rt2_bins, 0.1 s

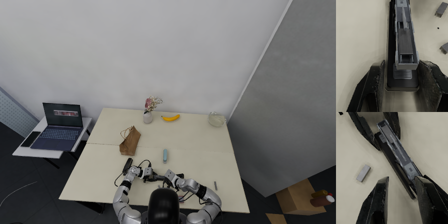R 257 -6 59, 36 59 -72, 86 -51 1, 24. L 282 73 9, -1 -86 -51, -100 0 1, 32. Camera -59 -4 1057, 68 2 -74, 5 -100 2

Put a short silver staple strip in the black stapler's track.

0 126 128 127 130 127 121 181 128 128 128 128 128 128 255
